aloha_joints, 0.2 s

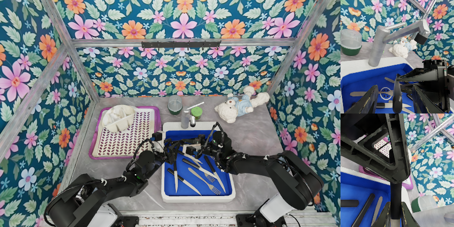R joints 34 93 36 43 -29 -54, 315 5 151, 43 87 -23, 69 -15 71, 15. L joints -41 78 21 53 -2 -22, 296 52 180, 76 -64 -9, -56 -73 38, 50. Camera -109 70 892, 63 0 -78, -1 -100 -1
[-0.718, 1.370, 0.360, 0.924, -0.030, -0.392, 0.53, 0.598, 1.620, 0.634, 0.746, -0.498, -0.945, 0.16]

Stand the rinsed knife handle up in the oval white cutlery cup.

[-0.718, 1.368, 0.362, 0.929, -0.025, -0.396, 0.54, 0.598, 1.620, 0.634, 0.746, -0.498, -0.945, 0.00]
